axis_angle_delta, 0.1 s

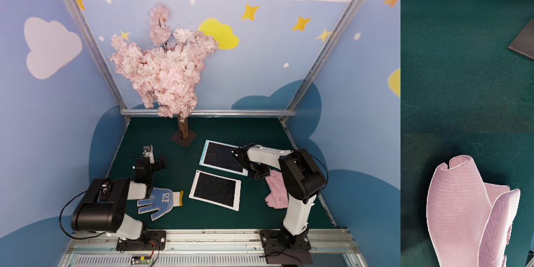R 273 -291 55, -2 -72 -69, 1 -69 72, 26. L 373 316 77, 92 7 -39, 7 -100 -1, 95. Camera -56 70 799, 64 -1 -77, -1 -100 1

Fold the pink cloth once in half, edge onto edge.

right position: 0.1 0.4 0.2; rotation: 0.88 -0.46 0.08 1.1; gripper: 2.7
left position: 0.0 0.0 0.0
